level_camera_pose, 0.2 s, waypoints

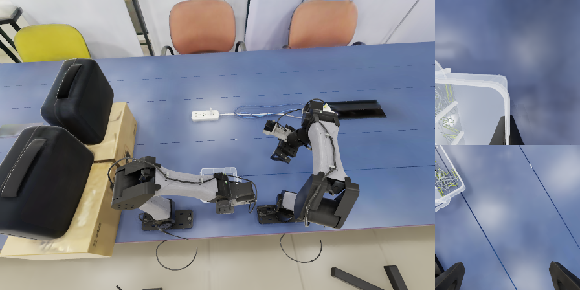R 218 675 410, -39 89 22, 46 -2 89, 92. L 12 809 240, 6 98 19, 3 19 -98, 2. Camera 835, -2 84 53, 100 3 0
R554669353461589522546498589092 L503702310506598519503519402002

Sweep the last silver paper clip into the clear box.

R555669352461589523546497589092 L505702310512597519504519402000
